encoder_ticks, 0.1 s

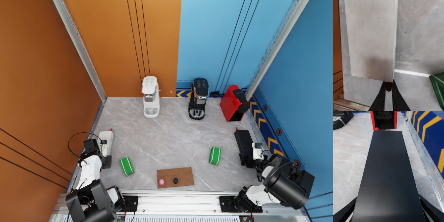R joints -46 82 14 22 -34 -31, 255 -436 13, 79 -1 -62, -2 -100 -1, 94. L joints 30 64 31 -37 -1 26, 191 419 38, 27 17 -95, 8 -99 -15, 12. Camera -123 59 877, 64 1 -76, 1 -100 0
1524,2984,2203,2293,1662,1697,94,2384,2776,2399,1623,2041,2341,12

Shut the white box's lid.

1524,2984,2203,2293,1662,1697,94,2386,2777,2401,1604,2048,2345,0
